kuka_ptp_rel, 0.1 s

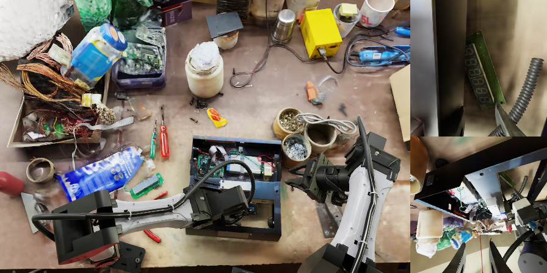R joints -14 97 82 -85 -40 83, 289 -189 180, 4 65 -76, -99 14 7, 25. L joints -57 94 51 -31 -7 19, 194 -33 34, 26 -17 -95, -94 -28 -20, 34. Camera 19 -42 1019, 35 10 -93, 27 -96 0

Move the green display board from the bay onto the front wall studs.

R: GRIP(24.2)
L: PTP_REL {A1 0.26, A2 0.30, A3 -0.31, A4 0.87, A5 0.16, A6 0.32}
L: GRIP(29.0)
